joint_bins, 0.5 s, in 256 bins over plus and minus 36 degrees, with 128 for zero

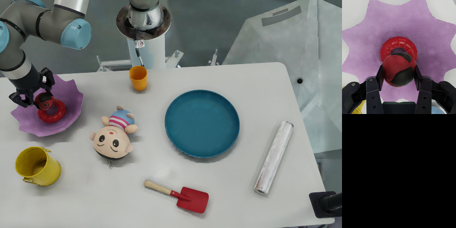R joints 94 -106 -109 -55 90 109, 544 -97 95, 0 0 -100, -96 26 0, 54. Camera 792 470 887, -42 -18 -89, -41 91 1

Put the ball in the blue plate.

128 135 136 113 128 128 40
